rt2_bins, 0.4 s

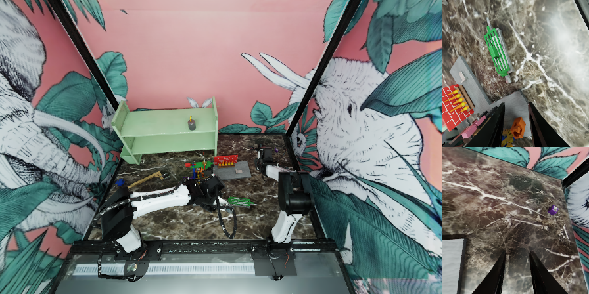R 466 -328 55, 68 -19 -71, 1 -96 27, 34. L 195 -49 92, 19 -37 -91, -83 44 -35, 35. Camera -106 -46 891, 63 -2 -77, -1 -100 2

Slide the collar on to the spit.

0 146 100 120 144 97 89 158 128 128 128 128 128 128 159
